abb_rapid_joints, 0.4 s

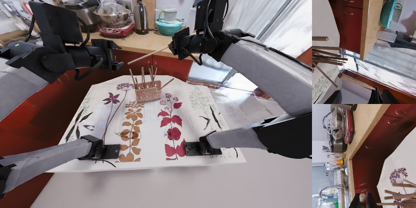R joints 22 79 85 -26 -5 77, 399 -97 379, 83 44 -36, -22 -32 -92, 9. L joints -21 62 71 -31 8 -97, 324 137 367, 81 -45 -37, 40 -3 91, 52. Camera -74 -2 563, 58 -4 -82, -4 -100 3
T_ROB_R: MoveAbsJ [21.9,79.3,84.6,-25.7,-5.0,77.0], vmax, fine, tool0;
T_ROB_R: g_MoveTo 8.6;
T_ROB_L: MoveAbsJ [-20.8,61.5,71.1,-30.9,8.3,-97.2], vmax, fine, tool0;
T_ROB_L: g_MoveTo 52.1;

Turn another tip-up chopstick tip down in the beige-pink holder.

T_ROB_R: MoveAbsJ [29.7,74.4,75.1,-23.6,7.9,101.7], vmax, fine, tool0;
T_ROB_R: g_MoveTo 0.0;
T_ROB_L: MoveAbsJ [-21.7,67.1,71.0,-25.6,6.5,-99.4], vmax, fine, tool0;
T_ROB_L: g_MoveTo 51.8;
